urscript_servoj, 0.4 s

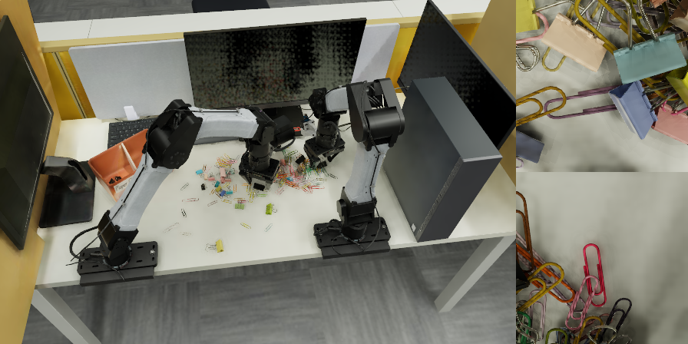R joints 6 92 50 -48 0 -15, 254 -284 26, 1 0 -100, 35 -94 1, 58. L joints -63 132 103 -62 0 -35, 200 -83 18, 0 0 -100, -47 -88 0, 57. Camera -559 16 977, 64 -8 -76, -12 -99 0
servoj([0.1081, 1.6126, 0.8760, -0.8296, 0.0065, -0.2580]) # right
rq_move(98) # right
servoj([-1.0982, 2.2996, 1.8063, -1.0780, 0.0028, -0.6144]) # left
rq_move(103) # left

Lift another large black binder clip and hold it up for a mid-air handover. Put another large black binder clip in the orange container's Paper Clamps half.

servoj([0.1081, 1.6141, 0.8748, -0.8236, 0.0065, -0.2599]) # right
rq_move(111) # right
servoj([-1.0982, 2.3003, 1.8050, -1.0769, 0.0028, -0.6092]) # left
rq_move(111) # left
